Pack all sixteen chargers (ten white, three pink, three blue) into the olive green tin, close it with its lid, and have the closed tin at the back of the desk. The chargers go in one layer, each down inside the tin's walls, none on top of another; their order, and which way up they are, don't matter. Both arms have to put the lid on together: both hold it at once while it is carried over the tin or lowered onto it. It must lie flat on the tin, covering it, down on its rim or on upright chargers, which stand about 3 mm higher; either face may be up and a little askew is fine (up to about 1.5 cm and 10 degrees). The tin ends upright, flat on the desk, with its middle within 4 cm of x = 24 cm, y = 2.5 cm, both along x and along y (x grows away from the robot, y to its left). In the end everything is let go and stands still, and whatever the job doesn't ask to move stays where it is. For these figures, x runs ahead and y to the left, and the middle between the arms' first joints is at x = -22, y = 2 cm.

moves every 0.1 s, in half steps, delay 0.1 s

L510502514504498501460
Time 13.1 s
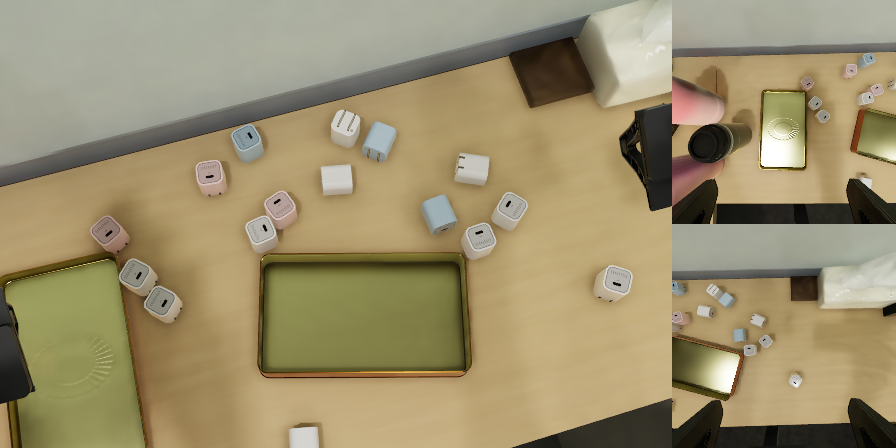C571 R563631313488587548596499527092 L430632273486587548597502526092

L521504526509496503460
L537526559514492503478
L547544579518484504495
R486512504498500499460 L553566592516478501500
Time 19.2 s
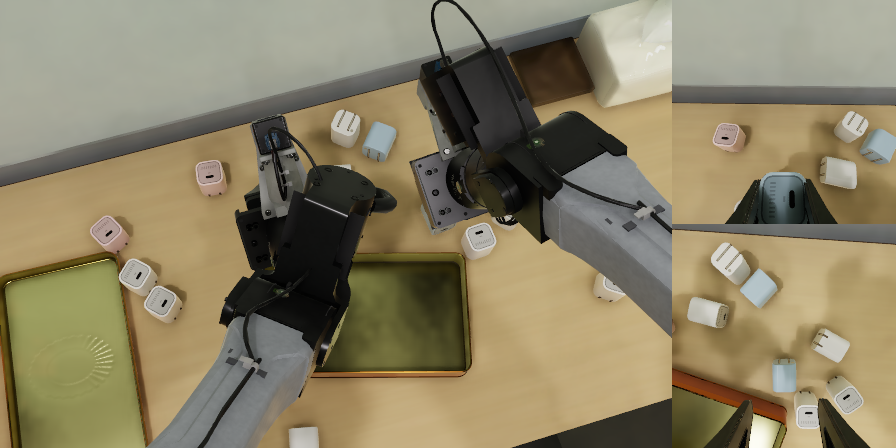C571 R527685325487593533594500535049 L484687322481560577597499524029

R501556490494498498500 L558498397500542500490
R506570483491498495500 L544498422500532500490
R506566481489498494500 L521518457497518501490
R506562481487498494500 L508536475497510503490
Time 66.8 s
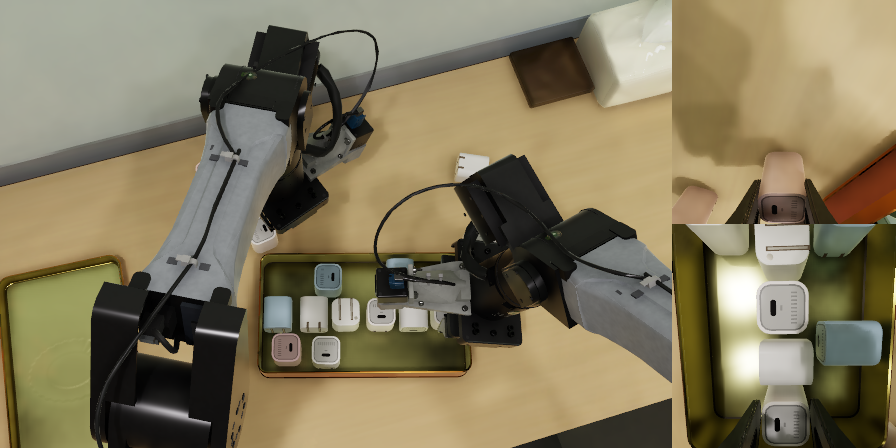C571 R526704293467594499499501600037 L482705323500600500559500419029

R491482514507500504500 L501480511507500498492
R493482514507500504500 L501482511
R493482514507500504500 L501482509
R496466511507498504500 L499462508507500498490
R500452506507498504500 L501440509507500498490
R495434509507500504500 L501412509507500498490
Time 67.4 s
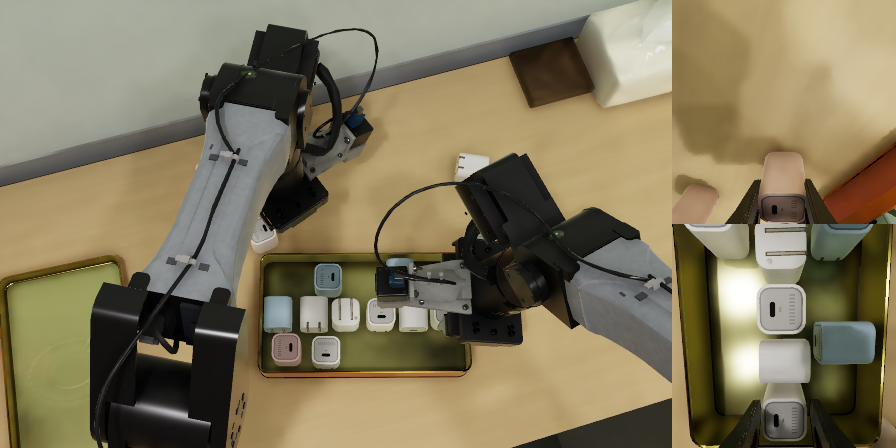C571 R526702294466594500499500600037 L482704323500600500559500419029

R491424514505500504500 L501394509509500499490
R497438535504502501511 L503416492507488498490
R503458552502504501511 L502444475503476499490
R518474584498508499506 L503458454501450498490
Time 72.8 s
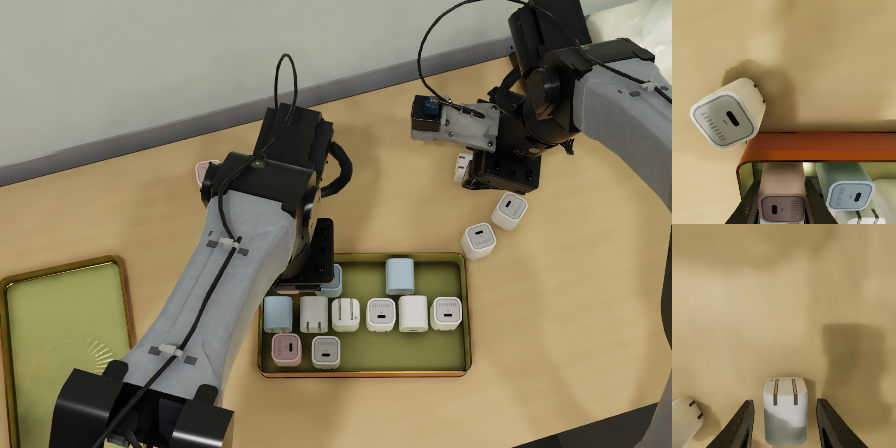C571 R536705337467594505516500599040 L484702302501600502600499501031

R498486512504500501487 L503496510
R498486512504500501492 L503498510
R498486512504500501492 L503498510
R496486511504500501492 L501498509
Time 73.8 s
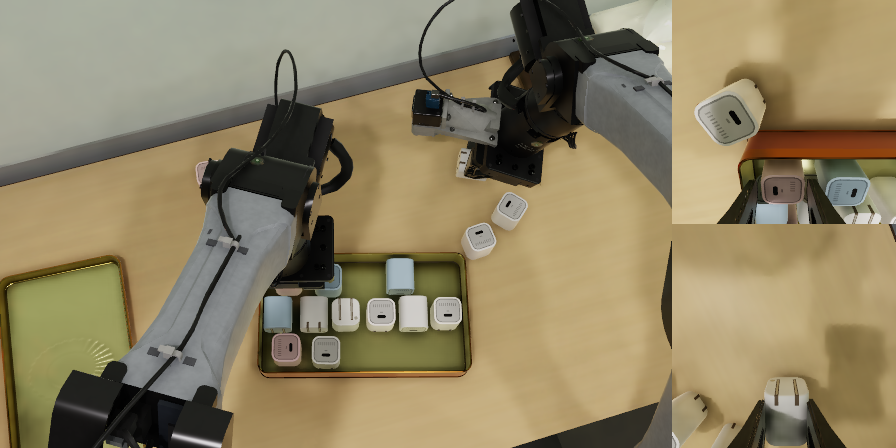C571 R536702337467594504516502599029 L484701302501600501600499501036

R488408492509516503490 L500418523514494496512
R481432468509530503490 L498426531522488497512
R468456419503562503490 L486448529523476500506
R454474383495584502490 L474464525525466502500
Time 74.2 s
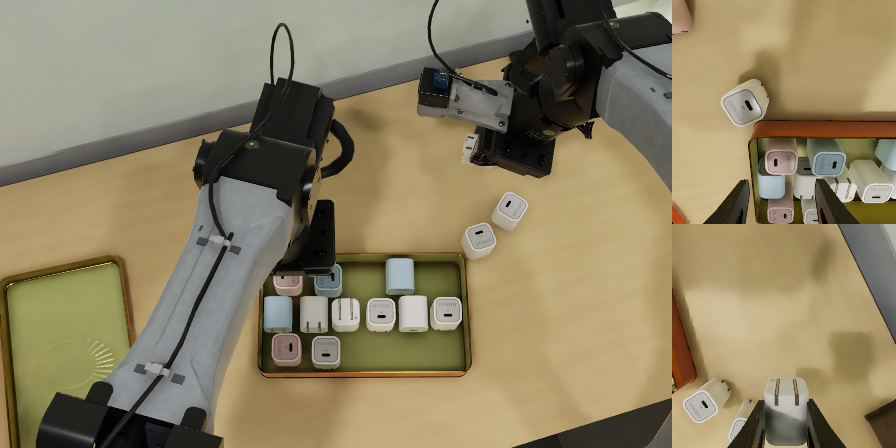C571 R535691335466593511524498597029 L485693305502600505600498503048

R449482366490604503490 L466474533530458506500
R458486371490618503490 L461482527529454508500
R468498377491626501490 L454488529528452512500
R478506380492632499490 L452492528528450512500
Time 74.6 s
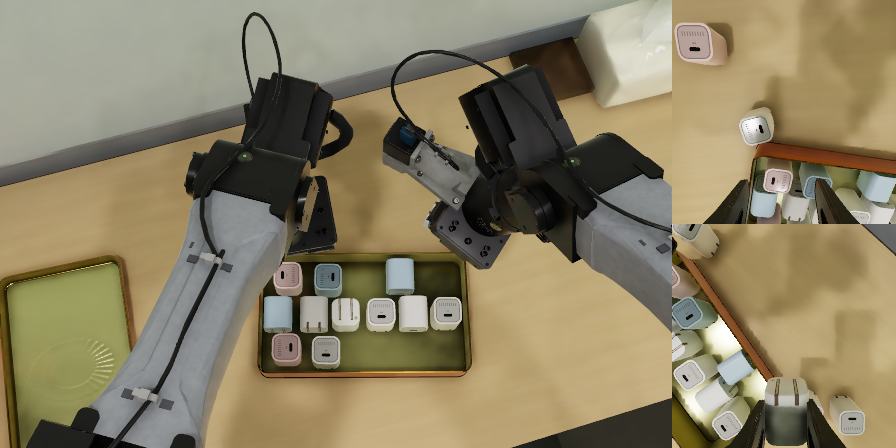C571 R524687312470593521560501580029 L484690312499598522598497520048

R474504392496636499490 L457492521523458512500
R471498399500640500490 L460490512517464512500
R481496426506624502490 L470508502509476510500
R486492449511608504490 L475526498504486508500
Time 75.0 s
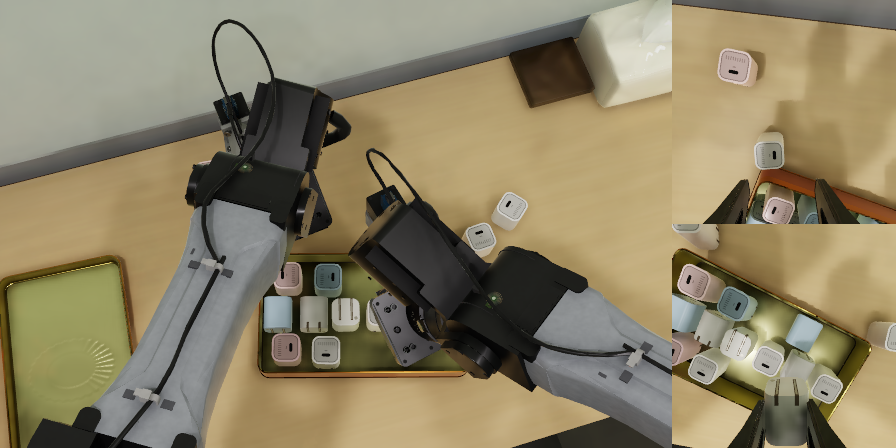C571 R516688290487596525591502540029 L480691316490594531592497538048

R497508484516580503490 L478530490498492506500
R511526506516552501490 L480526491496494505500
R516526514513530498490 L482518492496496505500
R520526509511518493490 L484516490496496507500
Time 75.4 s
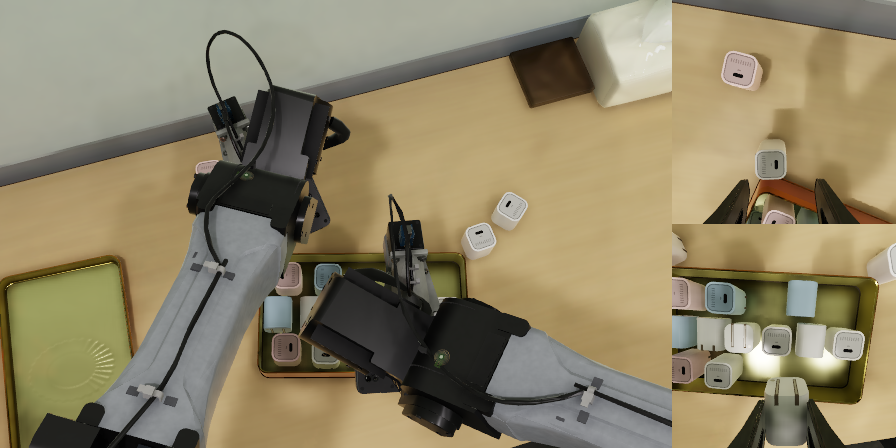C571 R514690284495596529600503507029 L479693317489594533591496541048

R519518506509510492490 L484518490496496507500
R516512508511508493490 L484516490496496507500
R517510506511506493490 L484516490496496505500
R514508507511504493490 L488514492496498505500
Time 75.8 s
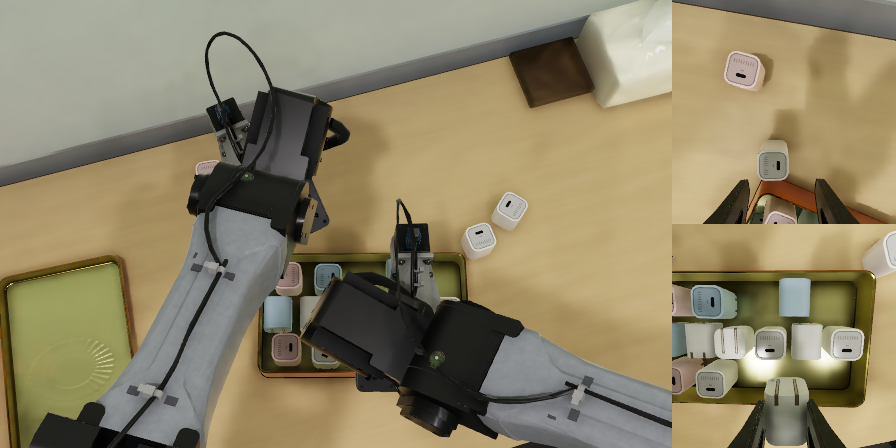C571 R515692284496595529600503502029 L479693316488594533591497542048

R515508505509504492490 L491510495
R514508507509502492490 L494506498
R513506506508502494490 L496506499
R509502505506502496490 L498506499
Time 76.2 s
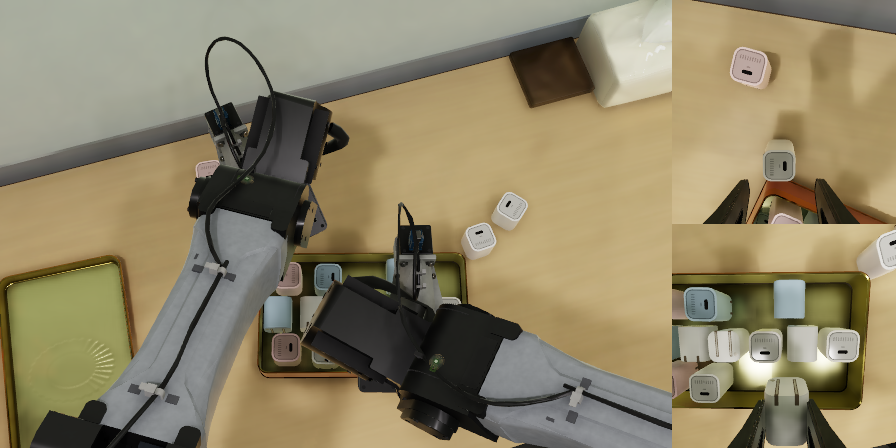C571 R516693285498595532600501502029 L478694316486594532591499542048

R504500501
hold
hold
hold
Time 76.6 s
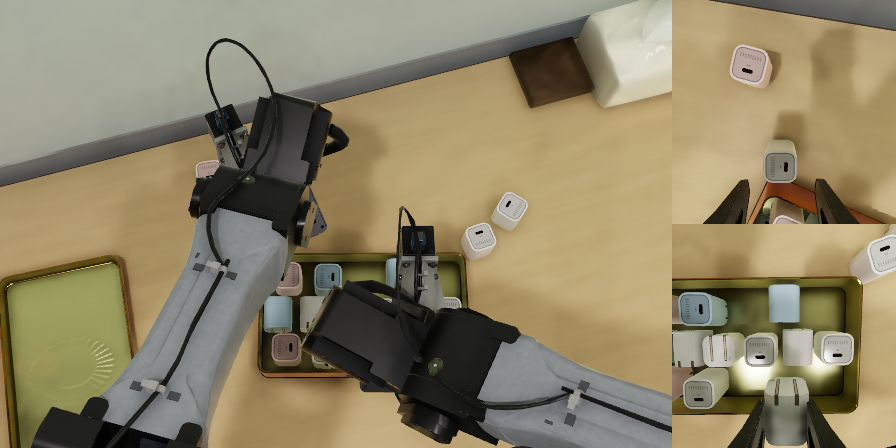C571 R516693285500594534600500501029 L478695315485594531591500542048

hold
R498524499 L496512501
R496546499 L493526502500502500500
R501560496 L494536500
R506558494 L496540499
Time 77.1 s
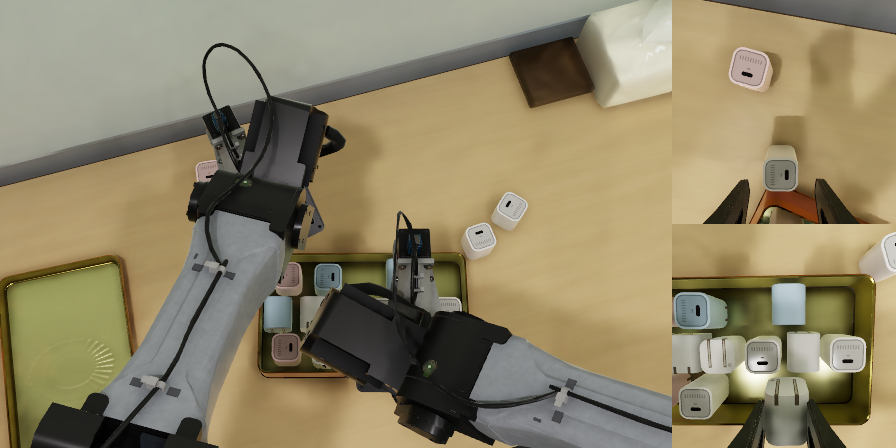C571 R516697286499594534600501501029 L477697316485593533590499543048

R504540495 L501536498
R503528497 L501532496
R501516498 L501522496
R501510498 L501516496
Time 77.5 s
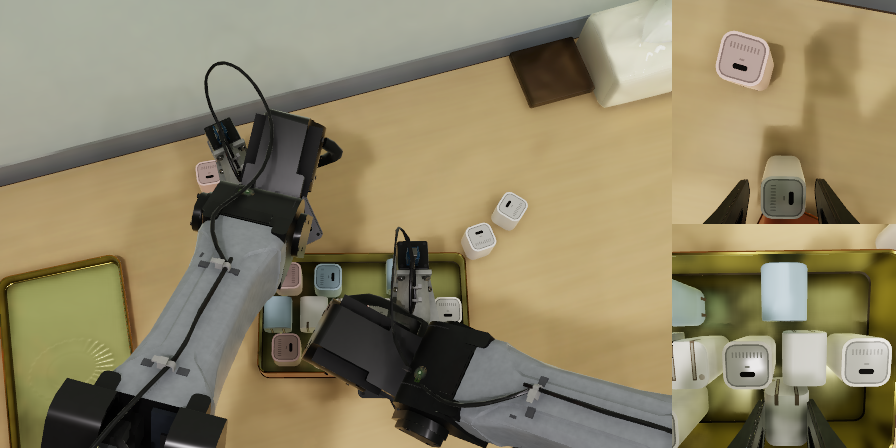C571 R516704285500594534600500501029 L476704316485594532590499543048

R493496502501500504514 L503508499
R485484506502500507507 L503504499
R485486506502500507500 L504490508503504499473
R485486506502500507500 L506476515505504498473
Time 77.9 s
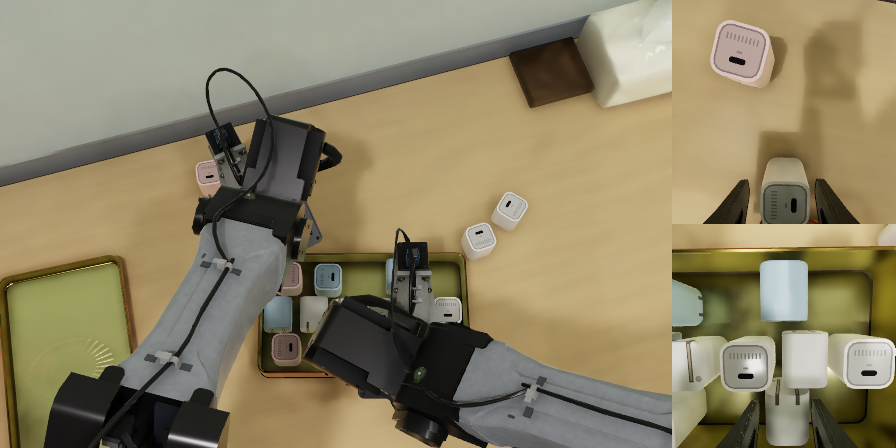C571 R516704285500594534600500501038 L476705316485594532590500543040

R485486506502500507500 L506476515505504498488
R485486506502500507500 L506478513505504498492
R485486506502500507500 L508478513505504498492
R488486504502500505500 L508478513505504498492
R490468503502500507500 L508478513505504498490
R494452498504500508500 L508478513505504498490
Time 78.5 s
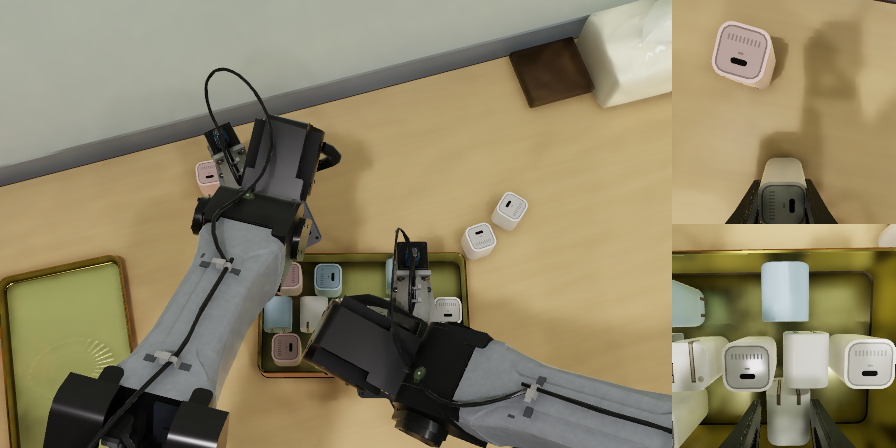C571 R516704285499594534600501501036 L476705316485594532590500543029

R494432500502500505500 L508456513507504498490
R490422503 L507438511507504498490
R511442523502486501508 L505412510507502498490
R534466537501474498508 L506388513510502497490
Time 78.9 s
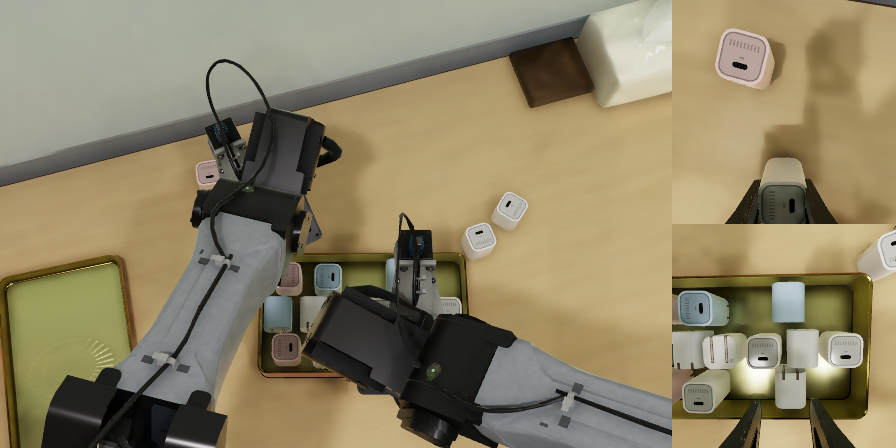C571 R515693285497594535600503501038 L476702315485594530591501542029

R570482568501446492505 L526390509514510496490
R588494587499422489500 L544406500515518494490
R595502600499400485500 L576442469507532498490
R584506601497384484500 L607468446501546498490
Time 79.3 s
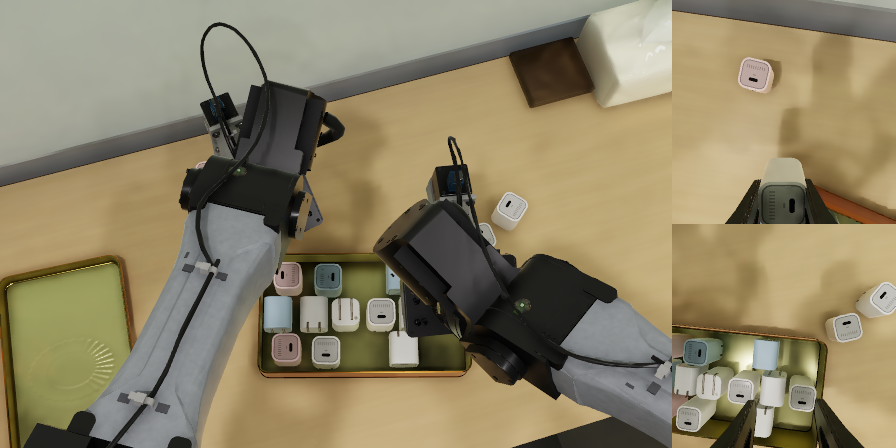C571 R526686301490592539599504516044 L478690316486594533592500539029

R577516596494374485500 L629480439501554498490
R571514602496370492500 L626488433499556497490
R550510583499384497500 L599494447500546500490
R532508560499400502500 L574494458501536498490
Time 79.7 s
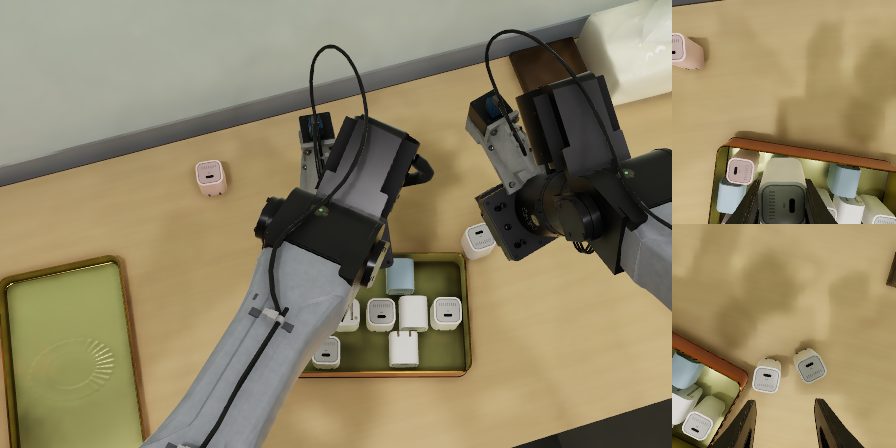C571 R544688320483594529583497556044 L498687308496594535599500513029

R506526521498428506500 L539510473500520500490
R489544494497452508500 L519528481498510499490
R484544484495472509500 L507528486498506499490
R489544477491482508500 L505526485
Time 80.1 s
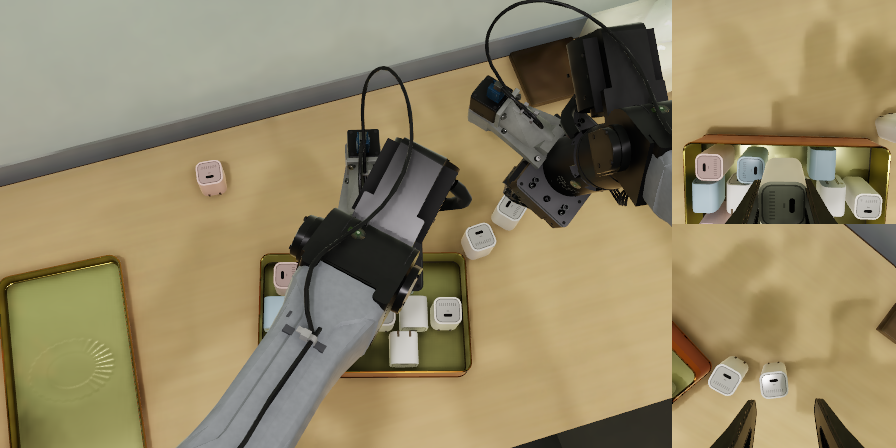C571 R547689327477594524561495579044 L504689306500593535600499503029

R493538477489490507500 L505520485
R494532479489492507500 L505516485
R494528479489494507500 L505514485
R494526479489494509500 L505512487
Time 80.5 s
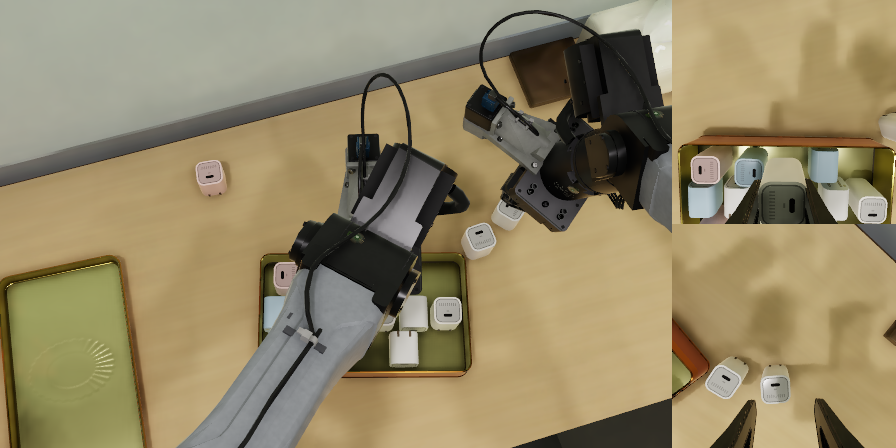C571 R546691326476594524558495581044 L504690305500594535600499502029

R494528479489496509500 L505512487
R494528479489496507500 L505512487
R495522484490496505500 L506510489
R497510490494496504500 L506504494
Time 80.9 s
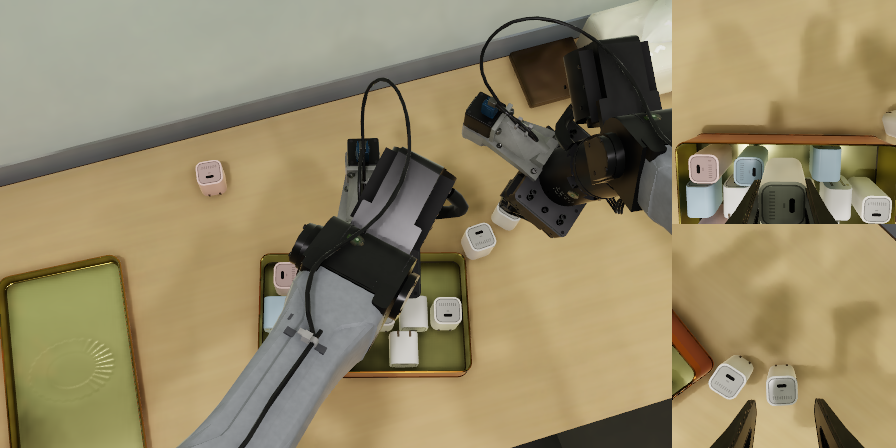C571 R546694324474594520557498582044 L504692304500594534600500501029

R498504495 L506500496
hold
hold
hold
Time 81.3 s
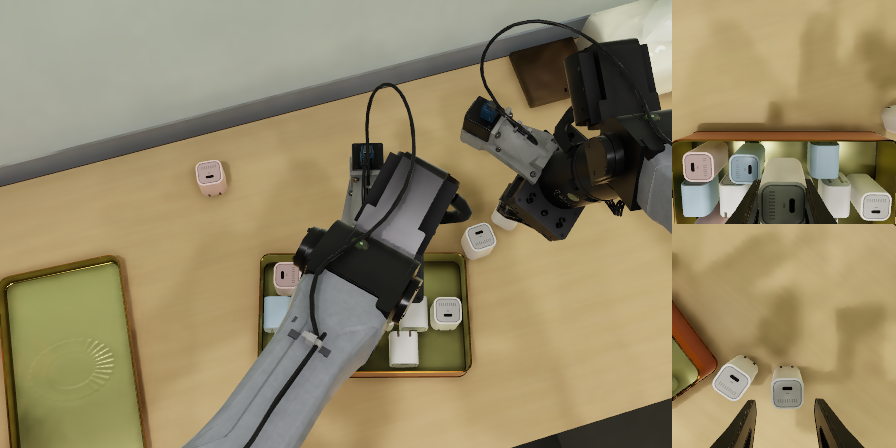C571 R546694324472594518556501583044 L505692304500594534600500500029

hold
R504520501 L503506497
R506538502 L505516491
R506550502 L505534491
R504548499 L501546496
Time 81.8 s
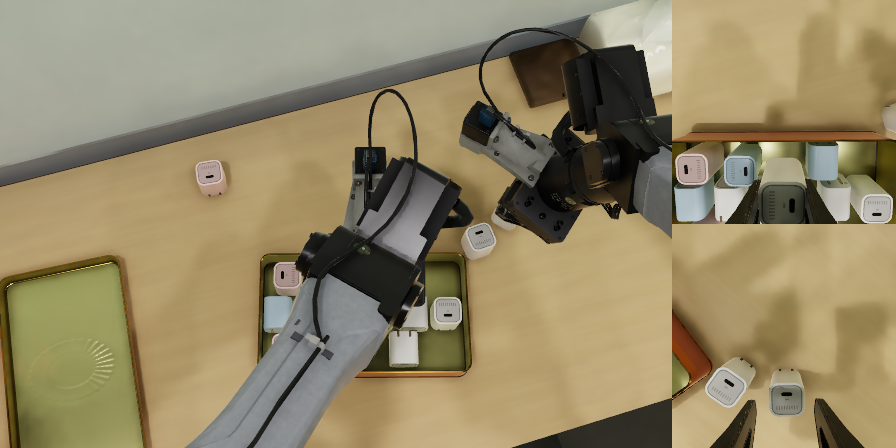C571 R546698324472594518556501583044 L506694303501594535600499499029

R502534501 L498550499
R502522501 L495556496
R501510503 L494552494494498504490
R501504504 L492542493494498504490
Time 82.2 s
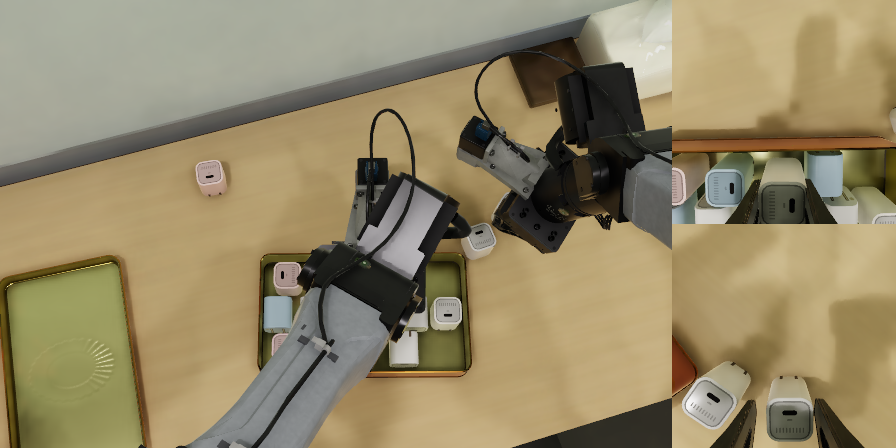C571 R546704323472594517555501583044 L506700303502593536600498499029

R500492513506498500477 L495528496
R499480521508498501477 L495522496
R499480521508500501488 L499506504499498502514
R498482518508500501492 L503494510502498501507
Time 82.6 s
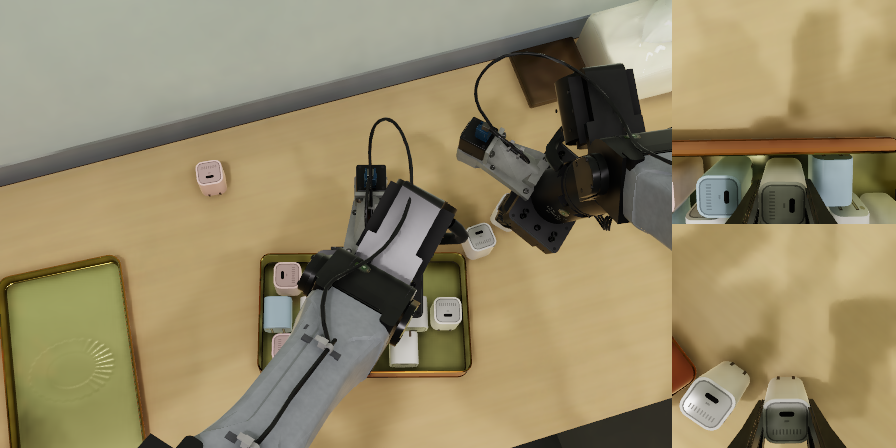C571 R546704323472594517555501584029 L506702303502593536600498499031

R498482518508500501492 L503494510
R498482518508500501492 L503494510
R498482518508500501490 L502494511
R498482518508500501490 L501494511
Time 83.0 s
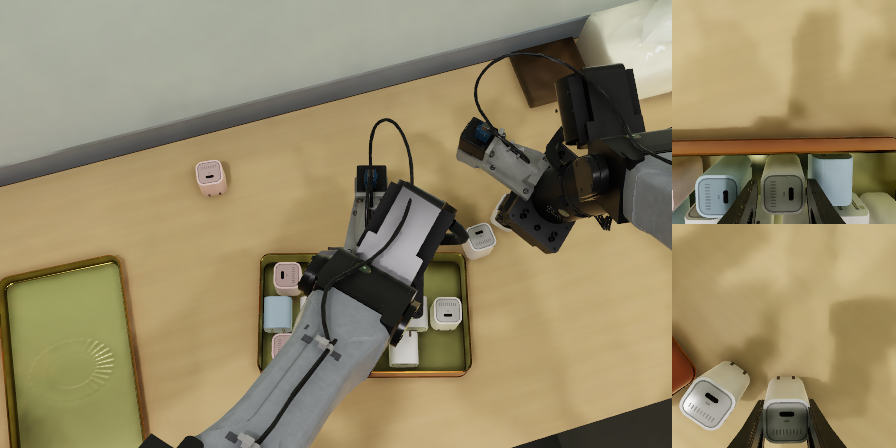C571 R546704323472594517555501584029 L506702303502593536600498499036

R499462516508500501490 L501494511
R500442513510500501490 L501494511
R500414513510500501490 L500478506
R499396516510500501490 L499466502503498499500
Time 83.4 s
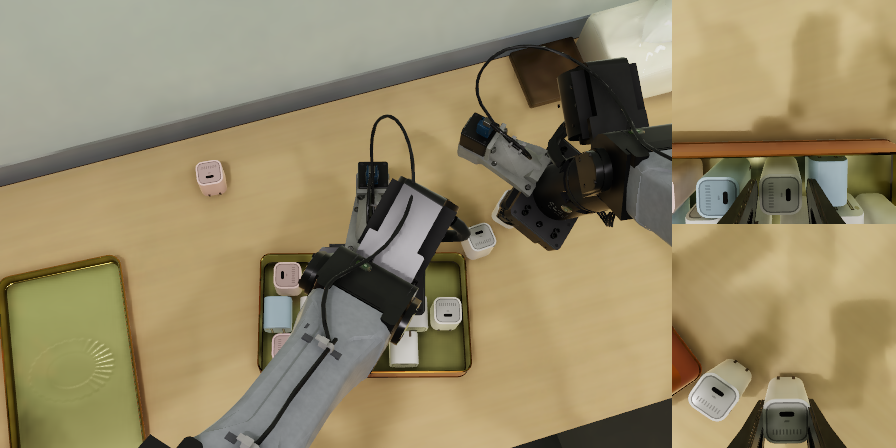C571 R546701323472594517555501584029 L507701304502593537600498499036

R490418503506514500490 L499446504
R481448481502528501490 L500426506
R466468459497556501490 L483418526510496495512
R449478445495578502490 L462420542515494494512
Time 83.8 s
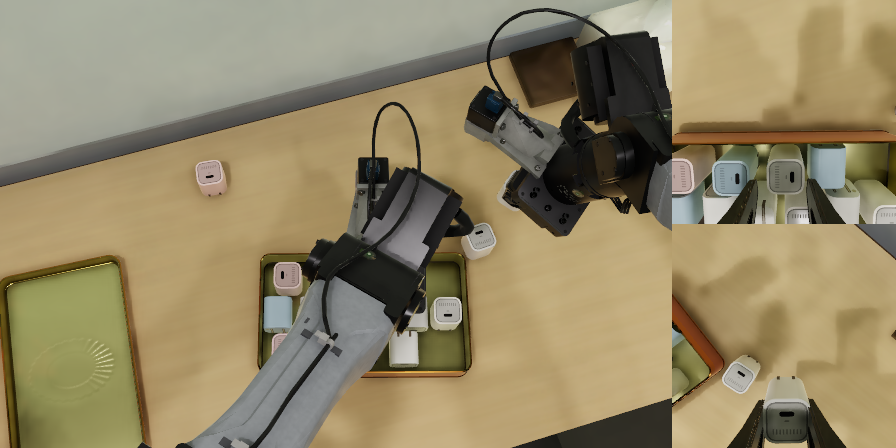C571 R543688322472593523562499579029 L506695303501594534600500499042

R448490436493596502490 L418444567518490498506
R457496441496608501490 L380466586517486500500
R459500448496616501490 L361474596518486502500
R460500457497620501490 L361478596518490502500
